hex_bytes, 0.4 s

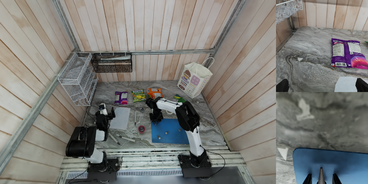R 130 889 412, 2 98 -19, 100 -1 8, 29. L -270 786 483, -10 23 97, 99 -5 11, 94. Camera 905, -1 76 64, 100 2 0

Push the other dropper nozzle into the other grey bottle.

7FD7FA7DC81E7F0816FFF800800800800800800000
